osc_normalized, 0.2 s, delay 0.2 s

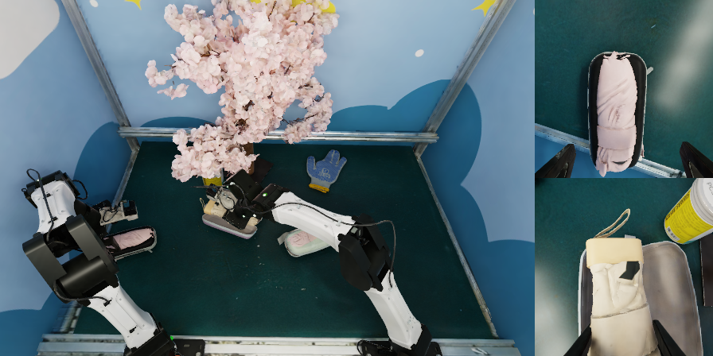R 373 156 93, 36 46 -81, 89 -41 17, 49. L 285 482 107, 10 -26 -96, -93 -36 0, 91. Camera -113 63 885, 62 -2 -79, 0 -100 2

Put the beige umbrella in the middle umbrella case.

[-0.012, 0.006, -0.089, 0.002, -0.004, 0.002, 0.03, 0.000, 0.000, 0.000, 0.000, 0.000, 0.000, -1.00]
